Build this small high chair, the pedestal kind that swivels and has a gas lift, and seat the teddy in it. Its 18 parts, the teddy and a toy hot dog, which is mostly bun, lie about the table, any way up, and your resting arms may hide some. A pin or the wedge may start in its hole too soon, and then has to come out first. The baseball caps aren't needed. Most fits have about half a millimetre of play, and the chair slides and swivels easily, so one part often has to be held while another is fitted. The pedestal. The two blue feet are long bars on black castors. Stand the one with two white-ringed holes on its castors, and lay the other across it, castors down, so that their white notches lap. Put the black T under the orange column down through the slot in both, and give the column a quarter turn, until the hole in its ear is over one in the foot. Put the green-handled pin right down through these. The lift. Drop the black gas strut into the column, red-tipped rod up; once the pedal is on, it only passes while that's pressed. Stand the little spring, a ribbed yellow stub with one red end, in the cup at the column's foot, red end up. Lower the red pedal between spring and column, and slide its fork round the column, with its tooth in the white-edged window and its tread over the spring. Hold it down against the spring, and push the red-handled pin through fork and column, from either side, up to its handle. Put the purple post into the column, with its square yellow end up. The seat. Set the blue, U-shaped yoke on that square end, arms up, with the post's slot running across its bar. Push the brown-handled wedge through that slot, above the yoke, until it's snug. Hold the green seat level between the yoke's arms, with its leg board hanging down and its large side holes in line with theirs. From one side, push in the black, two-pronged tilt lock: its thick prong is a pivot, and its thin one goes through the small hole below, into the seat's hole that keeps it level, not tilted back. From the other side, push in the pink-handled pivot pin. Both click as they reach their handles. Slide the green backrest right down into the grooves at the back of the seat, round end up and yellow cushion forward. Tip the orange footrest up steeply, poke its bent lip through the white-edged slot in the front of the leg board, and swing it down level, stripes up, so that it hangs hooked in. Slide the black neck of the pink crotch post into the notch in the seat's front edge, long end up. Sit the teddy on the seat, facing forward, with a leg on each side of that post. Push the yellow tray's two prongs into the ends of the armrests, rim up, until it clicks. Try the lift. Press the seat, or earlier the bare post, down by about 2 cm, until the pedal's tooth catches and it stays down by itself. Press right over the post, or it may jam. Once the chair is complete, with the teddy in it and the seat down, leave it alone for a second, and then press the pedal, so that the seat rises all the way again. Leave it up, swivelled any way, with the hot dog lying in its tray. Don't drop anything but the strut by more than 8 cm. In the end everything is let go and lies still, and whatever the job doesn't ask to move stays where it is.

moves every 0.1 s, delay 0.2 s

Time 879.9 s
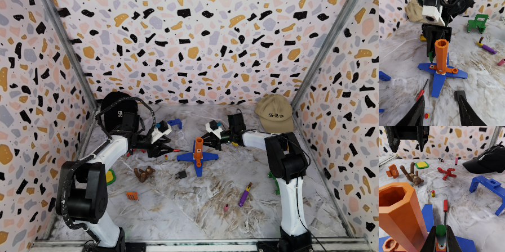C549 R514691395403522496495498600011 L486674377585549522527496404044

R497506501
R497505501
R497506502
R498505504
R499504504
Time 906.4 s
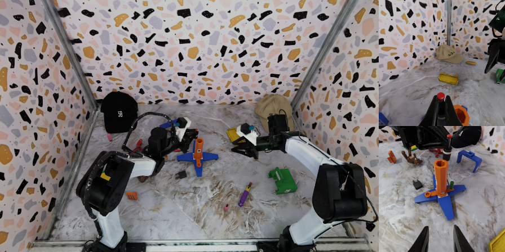C549 R548675377415548522525499597029 L513666390582507557558498418009

L503486494504503497493
L491489505503497499493
L487491510503494499493
L488494510502494500493
L492498508501495500493
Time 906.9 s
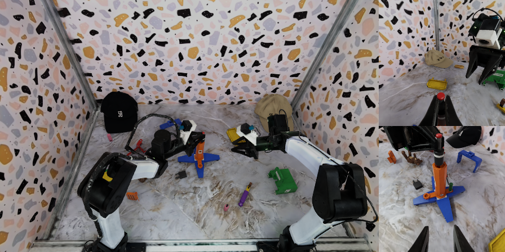C549 R548675377415548522525499597029 L518662384587501549549498413008

L496502505500497501493
L498502504
L499502502
L499502502
L500502501
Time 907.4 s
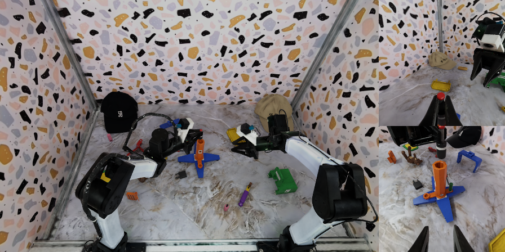C549 R548675377415548522525499597029 L517661386586500552552499414008

L500502501
L500502500
L500502500
hold
hold
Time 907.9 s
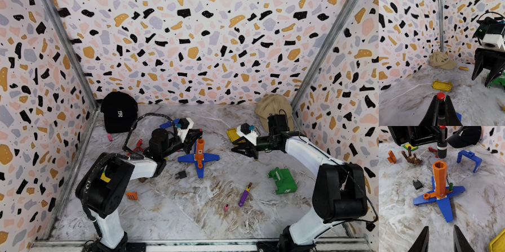C549 R548675377415548522525499597029 L516661386585500552552499415008

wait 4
L501501498
L503503496500500499493
L503504495
L504507494
L504507495501500498493
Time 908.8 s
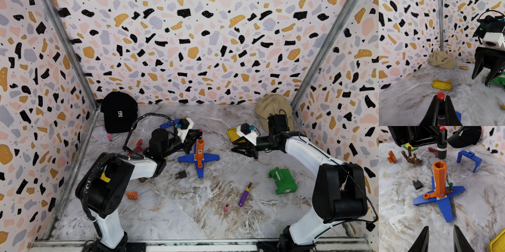C549 R548675377415548522525499597029 L516662386585502553553499415008

L504506496
L504506496
L504507497
L504508498
L505508498
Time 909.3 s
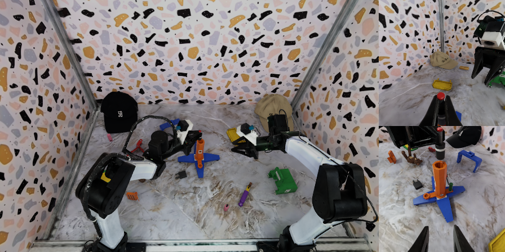C549 R548675377415548522525499597029 L516662385585499553553500415008

L505509498
L504508498
L502505499
hold
hold
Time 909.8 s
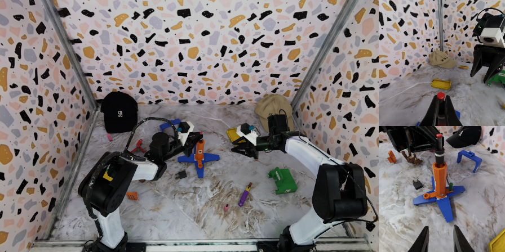C549 R548675377415548522525499597029 L517664384585500553553499415008

hold
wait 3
L501502500498500501493
L502504500497500502493
L502506500497500501493
L501507500
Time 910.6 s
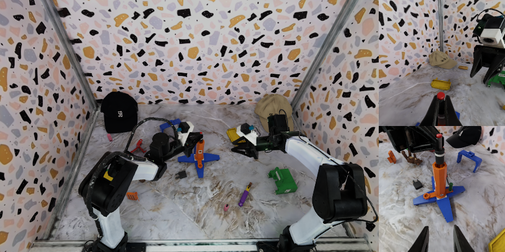C549 R548675377415548522525499597029 L517664384585500553553499415008

L500509500
L500510500
L500508500
L500503500
hold
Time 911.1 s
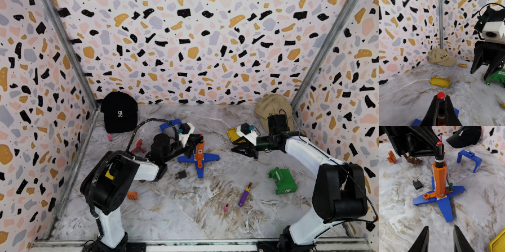C549 R548675377415548522525499597029 L517668384585502553553497415008

L500498499
hold
hold
hold
hold
hold
